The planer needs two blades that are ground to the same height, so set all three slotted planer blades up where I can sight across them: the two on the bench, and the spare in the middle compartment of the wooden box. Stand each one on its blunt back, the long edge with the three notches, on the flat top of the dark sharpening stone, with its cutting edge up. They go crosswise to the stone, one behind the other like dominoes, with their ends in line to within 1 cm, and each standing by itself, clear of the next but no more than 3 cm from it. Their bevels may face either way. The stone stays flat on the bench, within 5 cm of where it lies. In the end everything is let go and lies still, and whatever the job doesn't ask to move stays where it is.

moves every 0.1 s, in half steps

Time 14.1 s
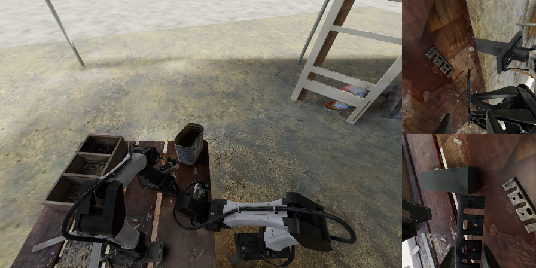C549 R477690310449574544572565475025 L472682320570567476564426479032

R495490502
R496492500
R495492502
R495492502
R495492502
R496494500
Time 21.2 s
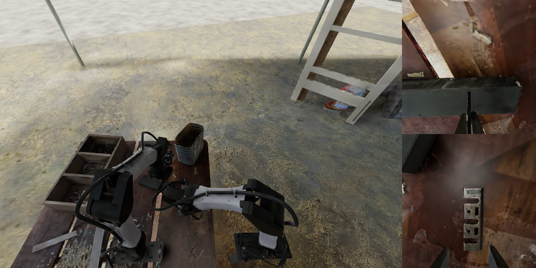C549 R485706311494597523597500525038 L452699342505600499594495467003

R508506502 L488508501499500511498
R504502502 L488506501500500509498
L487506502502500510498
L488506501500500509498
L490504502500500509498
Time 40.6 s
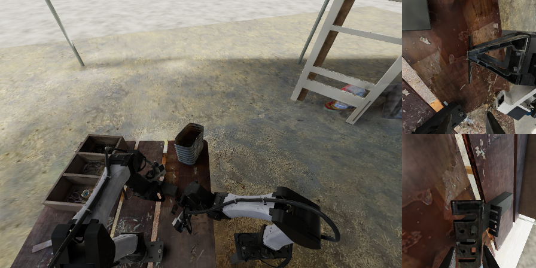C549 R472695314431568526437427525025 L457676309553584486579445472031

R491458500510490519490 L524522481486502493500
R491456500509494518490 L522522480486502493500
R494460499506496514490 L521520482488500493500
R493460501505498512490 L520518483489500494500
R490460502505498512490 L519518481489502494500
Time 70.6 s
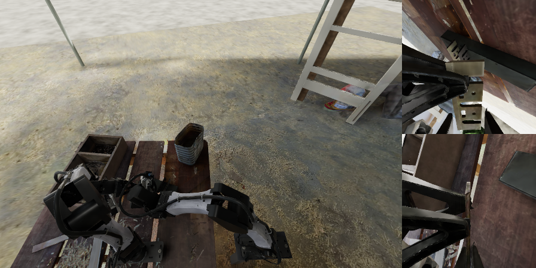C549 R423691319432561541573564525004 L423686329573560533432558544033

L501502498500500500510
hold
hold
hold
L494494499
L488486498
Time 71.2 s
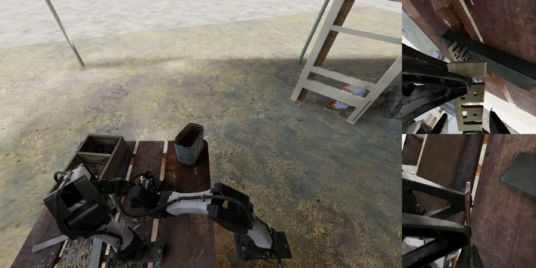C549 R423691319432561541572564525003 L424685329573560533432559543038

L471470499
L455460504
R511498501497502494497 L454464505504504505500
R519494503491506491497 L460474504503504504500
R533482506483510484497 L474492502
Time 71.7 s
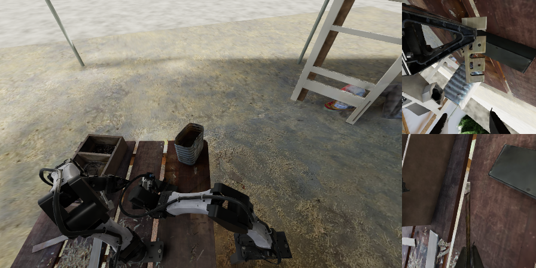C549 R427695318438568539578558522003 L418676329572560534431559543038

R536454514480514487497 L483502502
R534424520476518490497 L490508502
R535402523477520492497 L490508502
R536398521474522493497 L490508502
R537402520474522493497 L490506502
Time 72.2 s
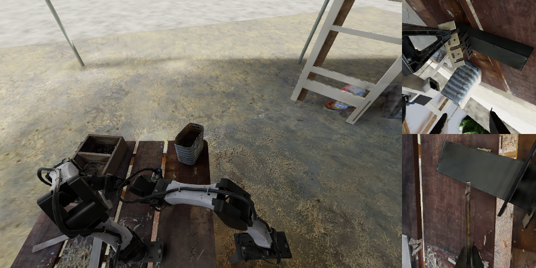C549 R440694321463588531592538503004 L416676329572560533431558544038

R537416520474522493497 L494506499
R538436518473522491497 L496502500
R544464516472522485497
R544490514471522482497
R547514513468522479497
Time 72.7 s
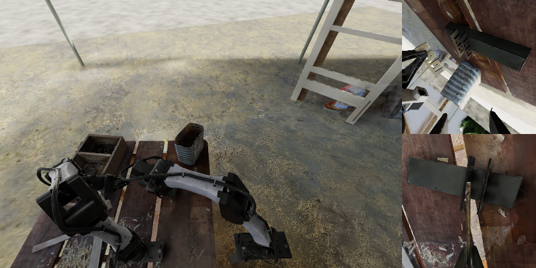C549 R453687324482597517596521483003 L416677329573561533432558544038

R548520512469522477497
R542516511472520481497
R536512510475518483497
R519514510481514490497
R504520509488512493497
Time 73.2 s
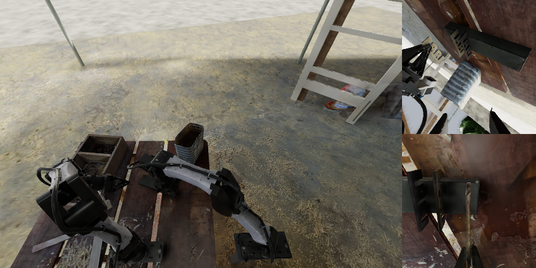C549 R462693326500600501595501470003 L416677329573561533432558544038

R492522507492508498497
R486518504496504500497
R486512504
R488502505
R488500505
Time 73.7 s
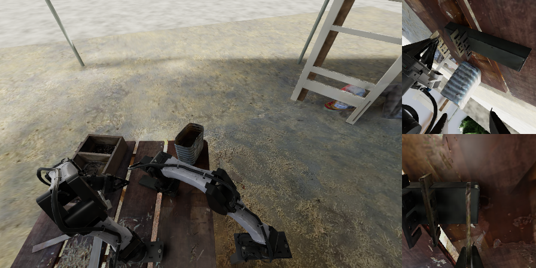C549 R462698326503600498595497468003 L416677329573561533432558544038

R485502508
R482506509
R482508509
R485504508
R486498504
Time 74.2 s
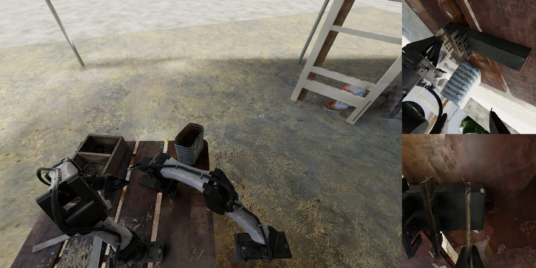C549 R460701327503600498595496468003 L416677329573561533432558544038

R488492505
R488490505
R489490503
R491492504
R495494502
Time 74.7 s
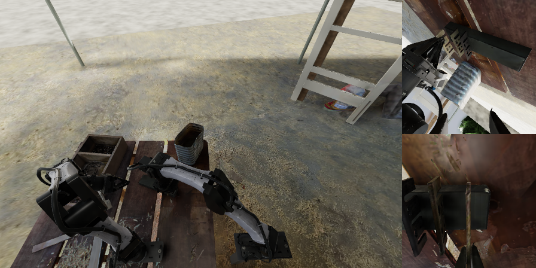C549 R459700327501600498595498468003 L416677329573561533432558544038

R497496501
hold
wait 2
R499508502
R499514502
R502518501
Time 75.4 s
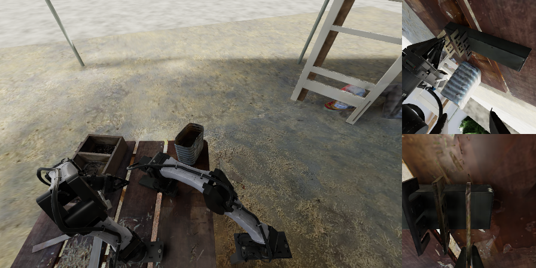C549 R458700328500600499595500467003 L416677329573561533432558544038

R504522502
R510528498
R514524496497502494497
R514524496497502494497
R513526498
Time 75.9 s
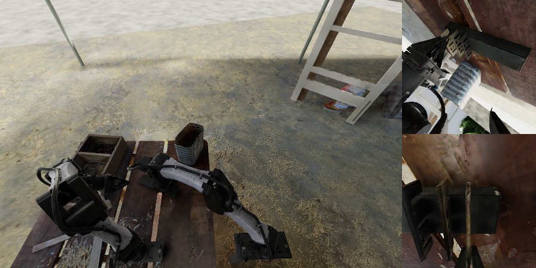C549 R457702328499600499594501467003 L416677329573561533432558544038

R513524498
R514522496497500494497
R514520496
R514518496
R514518496
R514518496
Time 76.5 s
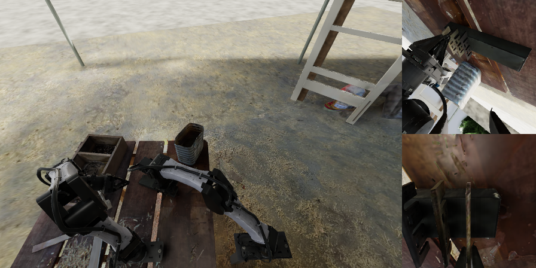C549 R458704328500600498594499467003 L416677329573561533432558544038

R510512498
R504506500
R504504500
R504504500
R503504499
R504504500
R503504499
R503504499
R503504499
R503504499
R503504499
R503504499
R497498501502500501515
R491492504501500503515
R491490504501500503510
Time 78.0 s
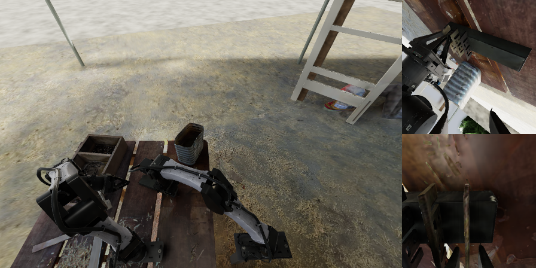C549 R459706328502600497594498467017 L416677329573561533432558544038

R488486505
R486472504503500506500
R485460503505500507500
R490456502503500506500
R490452502503500506500
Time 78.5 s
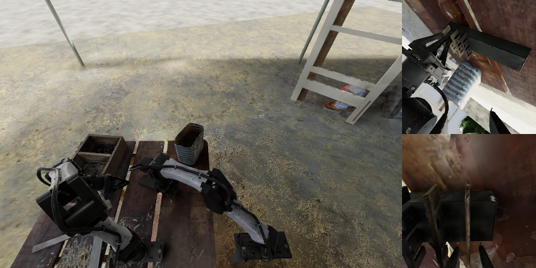C549 R459704328502600497594498466017 L416677329573561533432558544038

R493440501503500506500
R496432500503500506500
R514424494503500506500
R532416487503500506500
R543416482503500506533
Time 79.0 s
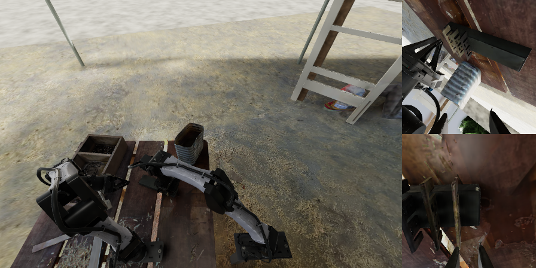C549 R462697327504600496594495466026 L416677329573561533432558544038

R542416484505498507533
R534430486505498507515
R526450489503498506500
R523460490
R525454491503498506500
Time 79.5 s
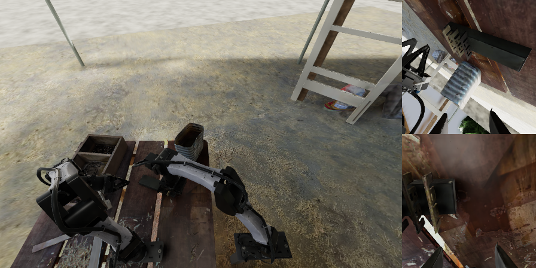C549 R470691324505600496594494466049 L416677329573561533432558544038

R526446489505498507500
R517446493504498509500
R506454497506498510500
R504466497504498509500
R502470496503498506500
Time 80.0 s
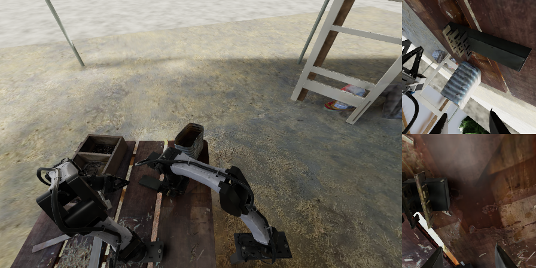C549 R472688323505600496594494466049 L416677329573561533432558544038

R499468497505498507500
R498466499504498509500
R498468499505498507500
R499478497
R499494497
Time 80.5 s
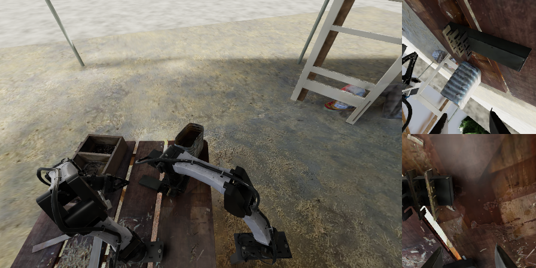C549 R472684323501600498594499466049 L416677329573561533432558544038

hold
hold
hold
hold
hold
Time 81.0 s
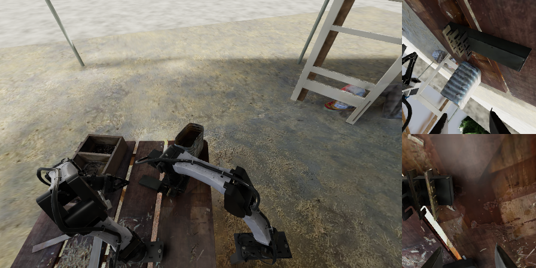C549 R472684323501600498594499466049 L416677329573561533432558544038

hold
hold
hold
hold
hold
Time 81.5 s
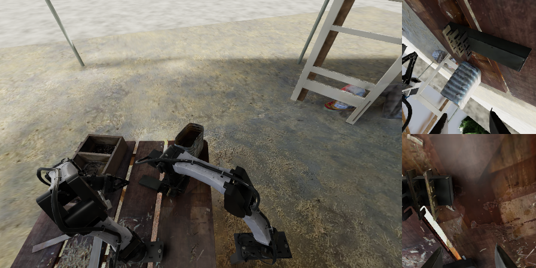C549 R472684323501600498594499466049 L416677329573561533432558544038

hold
hold
hold
hold
hold
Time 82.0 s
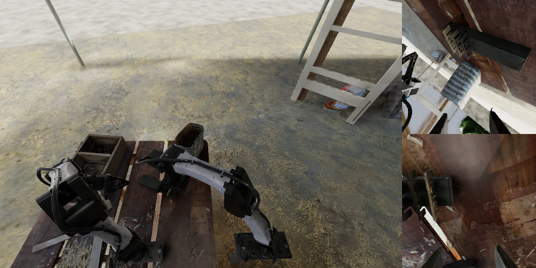C549 R472684323501600498594499466049 L416677329573561533432558544038

done
